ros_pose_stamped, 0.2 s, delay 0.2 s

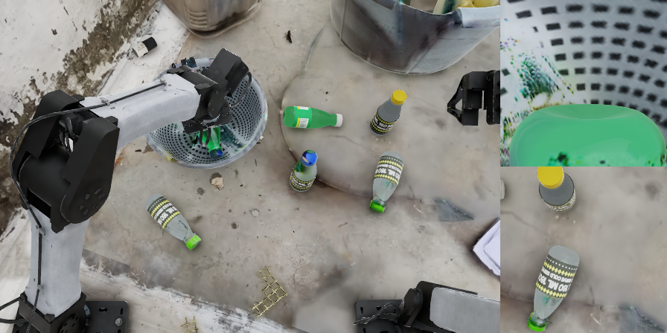R 275 -353 304, 44 0 -90, -1 -100 -1, 95. L 430 90 30, 42 15 -89, 33 -94 0, 49. Camera -19 -6 742, 41 -1 -91, -1 -100 1
right_pose: {position: {x: 0.2749, y: -0.3532, z: 0.3038}, orientation: {x: -0.974, y: 0.006, z: -0.224, w: 0.002}}
right_gripper: {position: 0.0946}
left_pose: {position: {x: 0.4295, y: 0.0899, z: 0.0299}, orientation: {x: -0.959, y: -0.164, z: -0.226, w: 0.039}}
left_gripper: {position: 0.0490}

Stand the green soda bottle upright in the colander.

left_pose: {position: {x: 0.4277, y: 0.0870, z: 0.0795}, orientation: {x: -0.961, y: -0.176, z: -0.213, w: 0.021}}
left_gripper: {position: 0.0440}
